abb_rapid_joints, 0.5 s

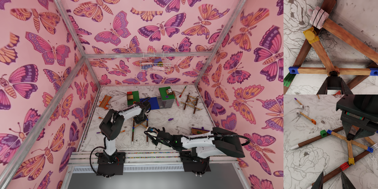R joints 73 78 24 21 15 5, 144 23 82, 48 70 -53, 85 -53 7, 28. L joints -40 108 74 -57 -1 -70, 258 88 44, 1 0 -100, 49 -87 0, 19. Camera -121 73 886, 64 0 -77, -2 -100 -1
T_ROB_R: MoveAbsJ [73.5,77.7,23.8,20.7,15.3,4.6], vmax, fine, tool0;
T_ROB_R: g_MoveTo 28.0;
T_ROB_L: MoveAbsJ [-40.5,107.5,74.0,-56.6,-0.9,-69.8], vmax, fine, tool0;
T_ROB_L: g_MoveTo 19.1;

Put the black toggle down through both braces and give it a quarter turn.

T_ROB_R: g_MoveTo 29.5;
T_ROB_L: MoveAbsJ [-40.5,107.8,73.0,-55.5,-0.9,-69.8], vmax, fine, tool0;
T_ROB_L: g_MoveTo 0.0;
